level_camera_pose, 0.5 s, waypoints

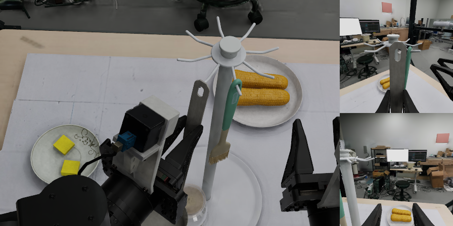R 175 470 281, -6 -19 98, 100 0 7, 46. L 20 455 269, 61 4 80, 80 1 -61, 19. Camera 818, 0 84 54, 100 0 0
R544618320494481598600500507046 L505614317561504580580501439019

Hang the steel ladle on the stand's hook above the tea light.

L504614319558504581581501442000
